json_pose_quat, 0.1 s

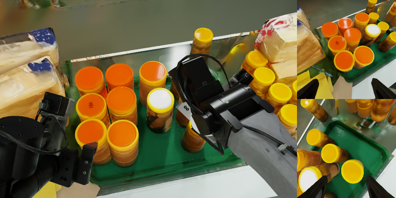R 280 -210 176, 48 -28 -83, -78 -58 -25, 69. L 235 84 242, 66 -35 -66, -47 -88 0, 92. Camera 1 -24 728, 52 -10 -85, -18 -98 0
{"right": {"position": [0.280, -0.210, 0.176], "rotation": [0.009, 0.839, -0.459, 0.292], "gripper": 0.069}, "left": {"position": [0.235, 0.084, 0.242], "rotation": [0.097, 0.885, -0.220, 0.398], "gripper": 0.092}}

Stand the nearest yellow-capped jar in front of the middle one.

{"right": {"position": [0.287, -0.207, 0.211], "rotation": [0.025, 0.886, -0.387, 0.255], "gripper": 0.068}}
